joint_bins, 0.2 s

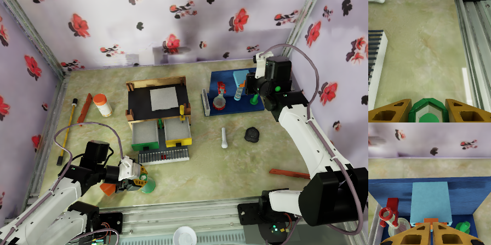R joints 3 74 63 -19 1 0, 410 -285 258, 86 3 -50, 4 -100 1, 0. L joints -21 52 20 -29 55 55, 126 116 95, 0 -86 -50, -100 0 1, 26. Camera -117 -19 841, 52 -2 -85, -7 -100 -2

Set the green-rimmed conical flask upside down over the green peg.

128 129 130 123 125 130 0 128 128 128 128 128 128 0
